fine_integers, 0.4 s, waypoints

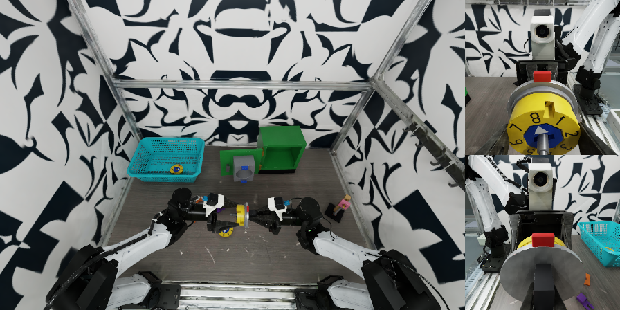R 214 -39 237, 0 100 1, 100 0 -2, 14. L 213 17 247, -1 -100 -5, -100 1 0, 67. Camera -60 27 873, 65 0 -76, 2 -100 1
21351,-3949,23677,-12138,-11923,-12029,1397,21316,1714,24666,12377,-12481,11735,6716

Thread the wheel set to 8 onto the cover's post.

21233,-3851,23572,-12101,-11955,-11865,0,21127,1341,24348,12305,-12333,11878,5976
